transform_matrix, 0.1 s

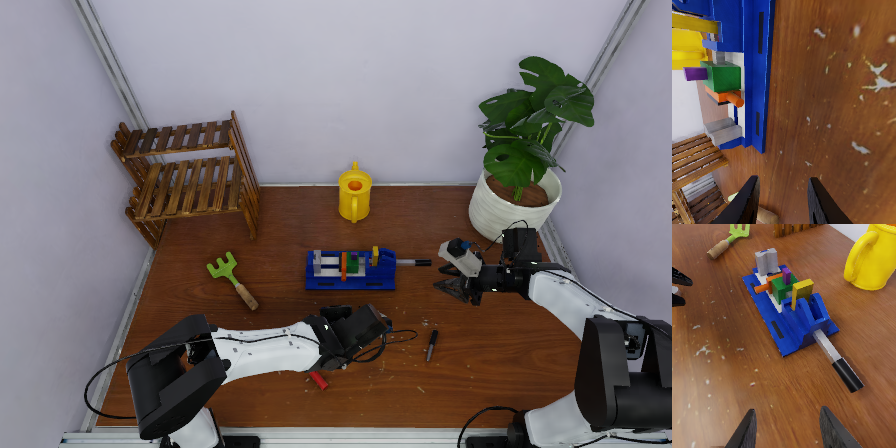R 336 -188 127, 34 76 -56, 91 -41 -1, 44. L 265 50 76, 70 0 -71, -71 -9 -70, 35. Camera -108 43 882, 63 1 -78, 0 -100 -1
right matrix: 0.240 0.910 0.338 0.336 0.503 -0.414 0.758 -0.188 0.830 -0.011 -0.557 0.127; gripper: 0.044
left matrix: 0.065 -0.711 0.700 0.265 -0.996 -0.089 0.002 0.050 0.061 -0.698 -0.714 0.076; gripper: 0.035

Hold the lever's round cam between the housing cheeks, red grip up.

right matrix: 0.238 0.910 0.339 0.337 0.503 -0.414 0.758 -0.188 0.831 -0.010 -0.557 0.127
left matrix: -0.145 -0.815 0.561 0.233 -0.987 0.155 -0.030 0.059 -0.063 -0.558 -0.827 0.063
